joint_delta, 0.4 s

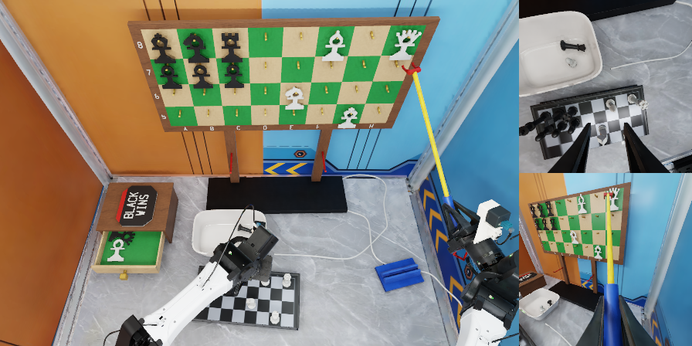R joints -39 84 74 14 -60 3, 403 -440 419, 93 36 5, 36 -93 1, 18. L joints -43 113 106 -60 -6 -28, 355 1 163, 33 -17 -93, -24 -97 9, 44. Camera 4 -18 1129, 57 1 -82, 1 -100 -1

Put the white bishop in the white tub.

R501491494494507508482 L477589608434505472501
